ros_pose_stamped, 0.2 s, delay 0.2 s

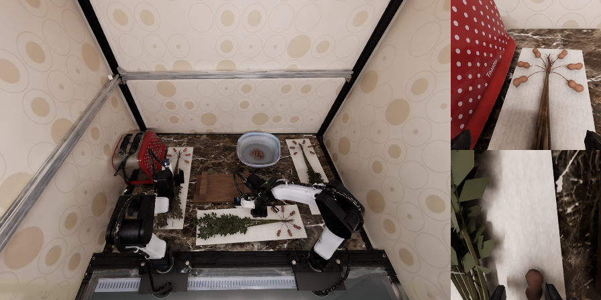R 208 -78 26, -2 16 -99, 99 -12 -4, 33. L 391 344 99, 89 21 -41, 18 -98 -11, 95. Camera -127 67 896, 64 -1 -77, -1 -100 0
right_pose: {position: {x: 0.2081, y: -0.0783, z: 0.0259}, orientation: {x: -0.746, y: -0.661, z: -0.047, w: 0.066}}
right_gripper: {position: 0.0335}
left_pose: {position: {x: 0.3906, y: 0.3438, z: 0.0994}, orientation: {x: -0.838, y: -0.049, z: -0.534, w: 0.096}}
left_gripper: {position: 0.0948}

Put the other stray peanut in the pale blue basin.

right_pose: {position: {x: 0.2150, y: -0.0767, z: 0.0179}, orientation: {x: -0.748, y: -0.659, z: -0.059, w: 0.055}}
right_gripper: {position: 0.0346}
left_pose: {position: {x: 0.3906, y: 0.3438, z: 0.0995}, orientation: {x: -0.838, y: -0.049, z: -0.534, w: 0.096}}
